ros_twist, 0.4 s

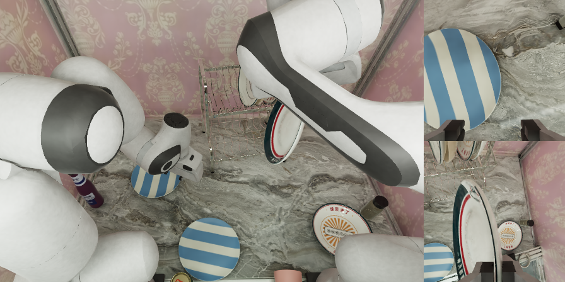R 292 -130 515, 3 -32 -95, -12 -94 31, 7. L 362 207 108, 1 15 -99, -35 -92 -14, 50. Camera -122 68 871, 64 0 -77, 0 -100 -1

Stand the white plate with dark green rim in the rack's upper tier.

right_twist: {linear: {x: 0.030, y: 0.065, z: 0.091}, angular: {x: -0.05, y: -0.03, z: 0.10}}
right_gripper: {position: 0.000}
left_twist: {linear: {x: 0.003, y: 0.006, z: -0.044}, angular: {x: -0.01, y: -0.01, z: 0.01}}
left_gripper: {position: 0.050}
